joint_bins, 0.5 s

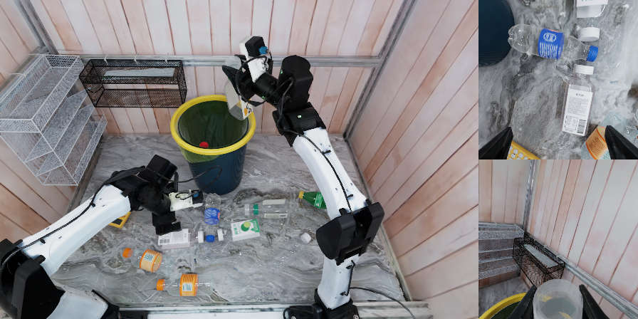R joints 20 107 120 -4 -28 -9, 485 -52 521, 67 73 14, 69 -68 22, 39. L joints -30 84 71 -59 6 49, 265 127 154, 20 -25 -95, -97 -20 -16, 90. Camera -119 -50 874, 64 -2 -77, -2 -100 1

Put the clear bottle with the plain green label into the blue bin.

130 153 147 145 135 145 29 126 140 125 128 127 136 255
